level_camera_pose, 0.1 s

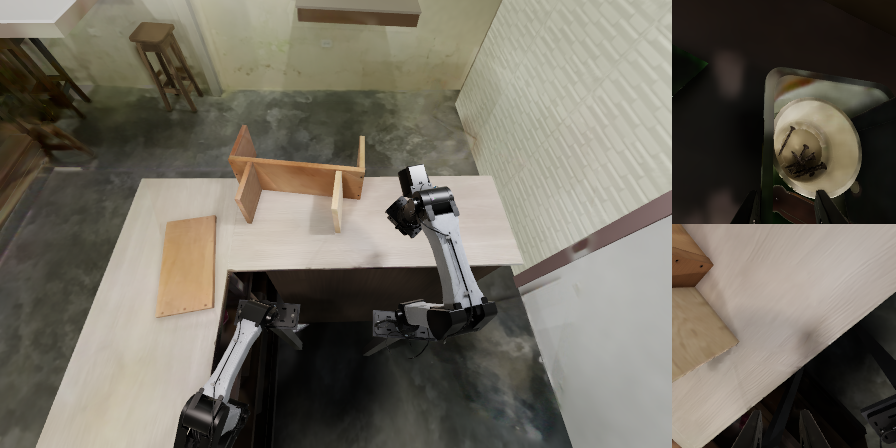R 195 721 401, -7 94 32, 70 28 -66, 25. L -435 1231 -132, -75 65 -7, -32 -26 91, 36. Camera 1317, 2 88 48, 100 -2 0
R549680350493594532570528434025 L391808217425565493468474591036

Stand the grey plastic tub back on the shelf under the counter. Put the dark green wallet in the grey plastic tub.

R549680350493594532570528434026 L396804216425565489464475590036
